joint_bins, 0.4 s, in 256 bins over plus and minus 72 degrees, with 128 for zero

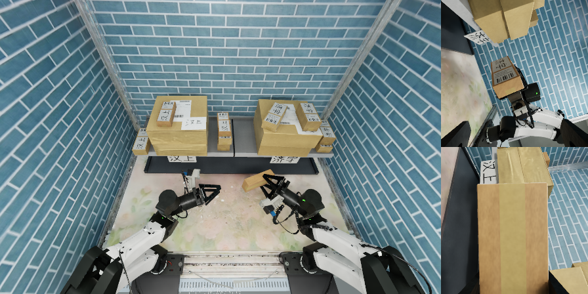R joints 18 59 11 52 -34 -82, 266 -122 221, 63 78 5, 6 -12 99, 55. L joints -27 58 14 51 42 -76, 215 70 241, 36 -93 8, -30 -4 95, 87. Camera -103 70 881, 64 -2 -77, -1 -100 2

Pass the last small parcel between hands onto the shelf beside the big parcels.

136 157 147 135 112 110 40 128 128 128 128 128 128 237
